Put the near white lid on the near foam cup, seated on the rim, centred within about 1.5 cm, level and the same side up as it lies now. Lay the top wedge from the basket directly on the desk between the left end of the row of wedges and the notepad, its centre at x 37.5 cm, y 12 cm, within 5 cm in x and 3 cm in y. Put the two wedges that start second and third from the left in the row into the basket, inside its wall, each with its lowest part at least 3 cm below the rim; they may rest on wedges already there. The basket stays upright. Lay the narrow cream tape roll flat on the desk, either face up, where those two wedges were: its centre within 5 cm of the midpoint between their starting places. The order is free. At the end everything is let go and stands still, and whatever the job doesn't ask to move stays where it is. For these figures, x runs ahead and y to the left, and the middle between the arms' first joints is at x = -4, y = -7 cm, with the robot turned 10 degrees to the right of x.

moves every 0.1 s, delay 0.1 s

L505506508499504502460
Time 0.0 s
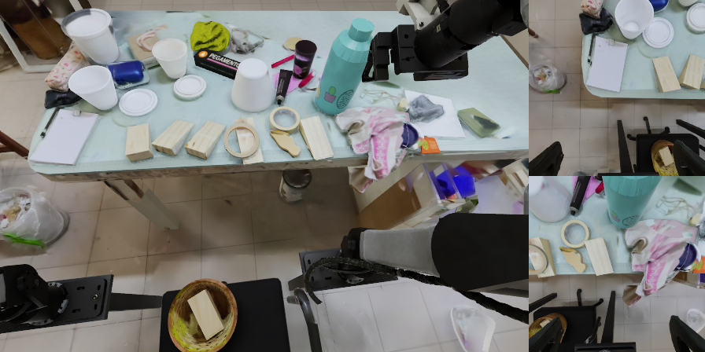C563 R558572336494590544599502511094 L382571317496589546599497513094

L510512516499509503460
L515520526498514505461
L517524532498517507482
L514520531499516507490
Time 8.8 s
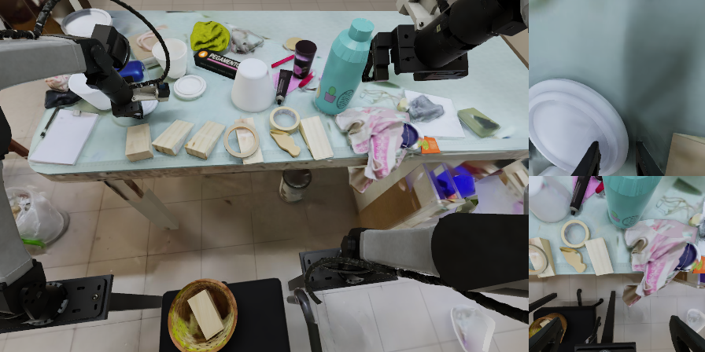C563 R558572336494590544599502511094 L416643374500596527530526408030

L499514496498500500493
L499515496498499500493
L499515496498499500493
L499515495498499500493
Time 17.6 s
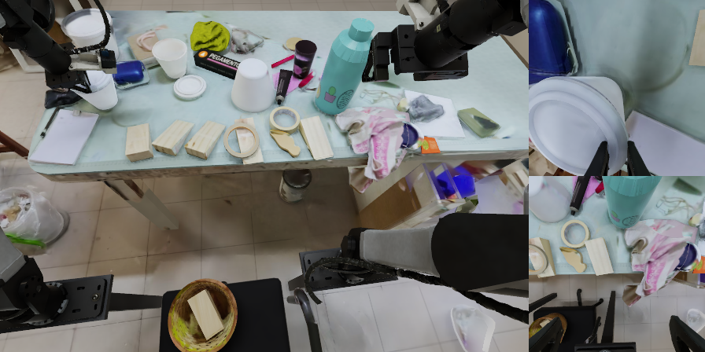C563 R558572336494590544599502511093 L391622374500597525530524408018

hold
hold
hold
hold
L500500500500500500540
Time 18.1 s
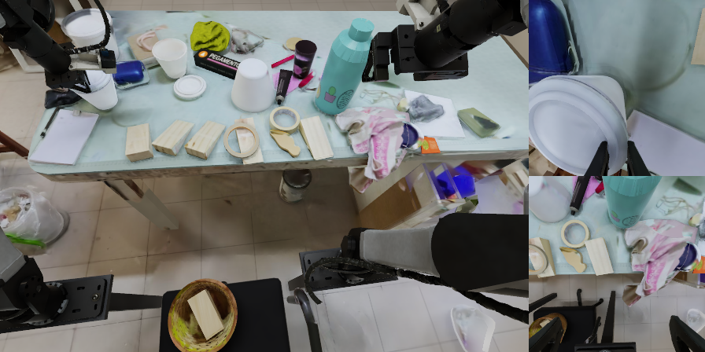C563 R558572336494590544599502511093 L391622374500597526530525408018

L500500500500500500540
L500500500500500499540
L500500500500500499521
L500499500500500499512
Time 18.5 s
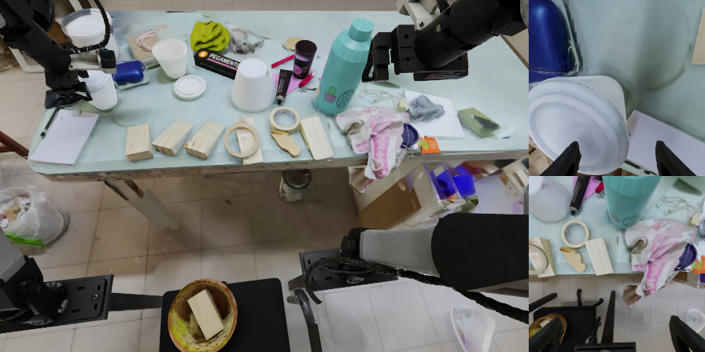C563 R558572336494590544599502511093 L391622374500597526530525408070

hold
hold
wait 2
L500488501
L500477503
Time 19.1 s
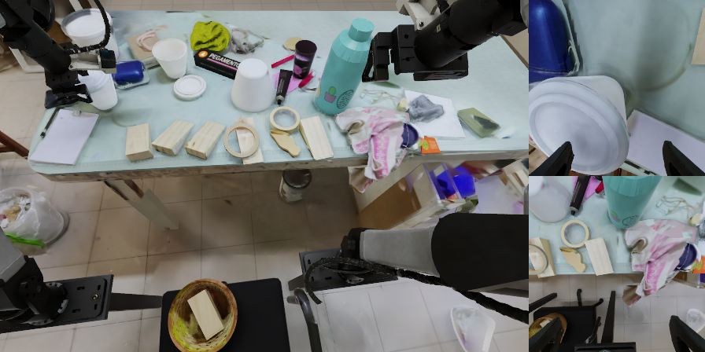C563 R558572336494590544599502511093 L391621374500597525530524408076

L504458498499505500500
L507451490497509500500
L516476472492511499500
L524505459488513499500
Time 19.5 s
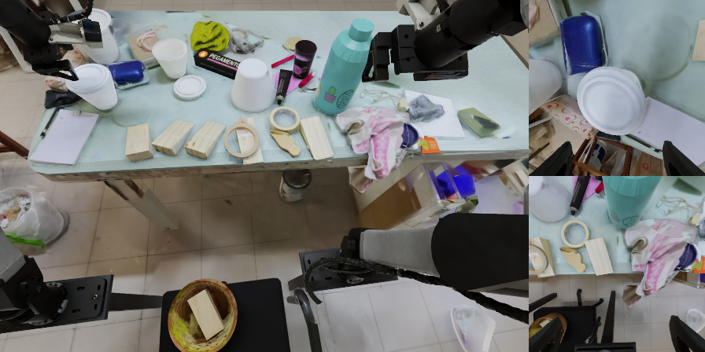C563 R558572336494590544599502511093 L391601375499594534526533409076

L531523451486513499500
L525514466491511499500
L524504475498510499500
L524504476501510499500
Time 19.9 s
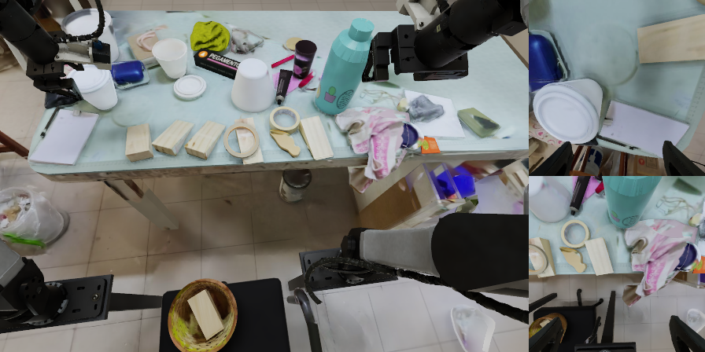C563 R558572336494590544599502511093 L399607362502598521518520404076

L526510468499510499500
L523507479500509499500
L523507482501509499500
L523510479500509499500
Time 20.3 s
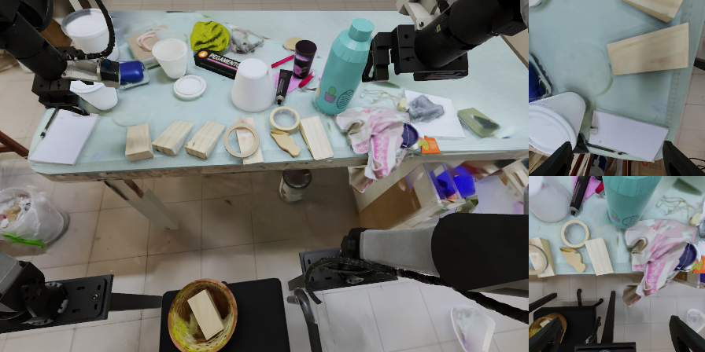C563 R558572336494590544599502511093 L406609352504598519510519402076

L527513470498510499500
L522508478499509499500
L522507479500508499500
L523509476499508498500
